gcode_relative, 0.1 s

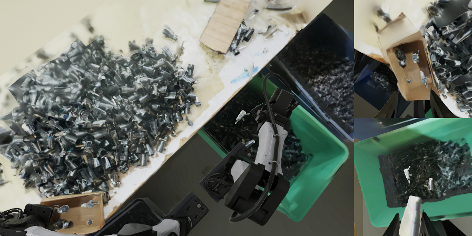R 61 -355 35, 3 -35 -94, -97 20 -11, 27. L 304 385 200, 16 13 -98, 58 -82 -2, 42. Camera 135 20 993, 15 -14 -98, -69 -72 0

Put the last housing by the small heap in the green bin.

T1 G91 G1 X-1.7 Y0.7 Z-7.4 A0.3 B-0.1 C0.3 S23.3
T2 G91 G1 X0.0 Y0.0 Z0.0 A0.0 B0.0 C0.0 S42.0
